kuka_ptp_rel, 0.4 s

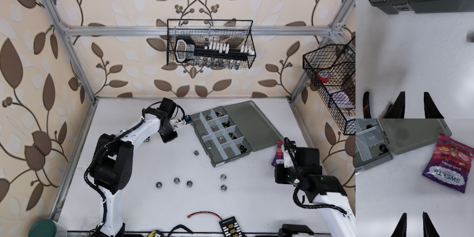R joints -2 49 38 -44 1 0, 236 -317 126, 57 -3 -82, -5 -100 0, 20. L joints -24 115 91 -44 1 42, 432 113 85, 33 -17 -93, -87 -43 -24, 25. Camera -121 64 881, 63 2 -78, 1 -100 -1

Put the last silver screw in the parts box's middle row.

R: GRIP(20.1)
L: PTP_REL {A1 7.85, A2 -0.17, A3 -0.72, A4 -2.63, A5 1.64, A6 12.47}
L: GRIP(25.0)
